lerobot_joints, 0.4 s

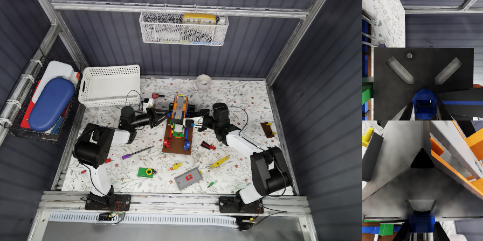R joints 20 92 50 13 -33 -68, 382 -63 156, 50 77 -41, 70 -8 71, 27. L joints -15 112 46 62 57 -86, 390 54 153, 31 -95 -1, 0 -1 100, 26. Camera -100 -15 981, 48 -1 -88, 2 -100 2
{"right_j1.pos": 20.0, "right_j2.pos": 92.2, "right_j3.pos": 50.5, "right_j4.pos": 12.6, "right_j5.pos": -32.9, "right_j6.pos": -68.4, "right_grip.pos": 29, "left_j1.pos": -15.3, "left_j2.pos": 111.9, "left_j3.pos": 46.2, "left_j4.pos": 62.4, "left_j5.pos": 57.1, "left_j6.pos": -86.5, "left_grip.pos": 28}

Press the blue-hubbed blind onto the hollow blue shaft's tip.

{"right_j1.pos": 20.0, "right_j2.pos": 92.2, "right_j3.pos": 50.5, "right_j4.pos": 12.6, "right_j5.pos": -32.9, "right_j6.pos": -68.4, "right_grip.pos": 0, "left_j1.pos": -16.9, "left_j2.pos": 112.4, "left_j3.pos": 46.7, "left_j4.pos": 62.7, "left_j5.pos": 55.2, "left_j6.pos": -86.9, "left_grip.pos": 0}
